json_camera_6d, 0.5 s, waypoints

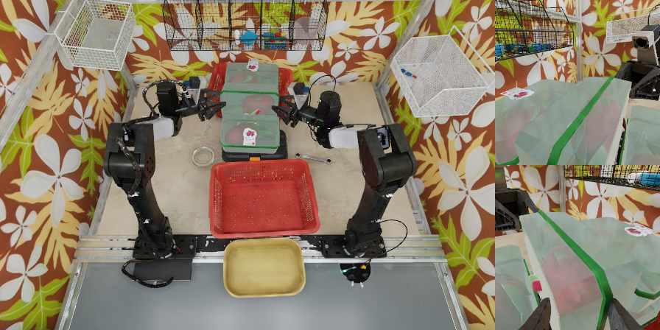R 109 -215 913, -84 -42 35, 54 -75 39, 48. L -97 -231 916, 90 -31 30, 42 81 -42, 49. Camera 887, -1 -49 -87
{"right": {"position": [0.109, -0.215, 0.913], "rotation": [-0.103, -0.516, -0.850, 0.536, -0.749, 0.389], "gripper": 0.048}, "left": {"position": [-0.097, -0.231, 0.916], "rotation": [0.107, -0.500, -0.859, 0.418, 0.807, -0.417], "gripper": 0.049}}

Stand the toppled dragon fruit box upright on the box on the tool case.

{"right": {"position": [0.107, -0.238, 0.879], "rotation": [-0.104, -0.557, -0.824, 0.536, -0.729, 0.425], "gripper": 0.042}, "left": {"position": [-0.098, -0.252, 0.882], "rotation": [0.108, -0.549, -0.829, 0.419, 0.781, -0.462], "gripper": 0.042}}
